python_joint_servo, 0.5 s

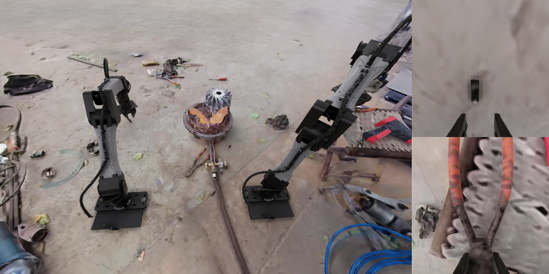R joints -48 97 123 -93 10 30, 204 -585 327, 13 -41 -90, -98 -18 -6, 25. L joints 7 141 126 -71 -3 -31, 491 381 43, 7 7 -100, 62 -78 -1, 30. Camera -256 0 715, 65 -7 -76, -7 -100 3
right.servo_j([-0.843, 1.690, 2.143, -1.615, 0.178, 0.519])
right.gripper.move(0.025)
left.servo_j([0.123, 2.457, 2.198, -1.231, -0.058, -0.544])
left.gripper.move(0.030)

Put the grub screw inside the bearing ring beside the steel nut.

right.servo_j([-0.860, 1.638, 1.983, -1.498, 0.153, 0.483])
right.gripper.move(0.012)
left.servo_j([0.147, 2.504, 2.147, -1.114, -0.055, -0.511])
left.gripper.move(0.029)
